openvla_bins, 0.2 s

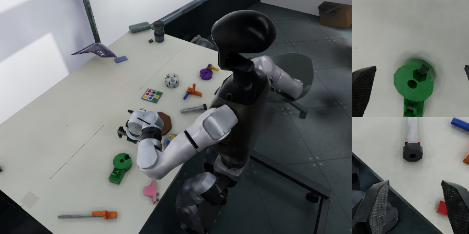R 207 -86 1062, -82 46 33, -18 -76 62, 46. L -159 88 877, -27 44 86, 91 40 9, 84. Camera 825, 0 -64 -77

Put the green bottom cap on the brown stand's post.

128 128 128 128 128 128 137 127 131 128 103 130 142 255
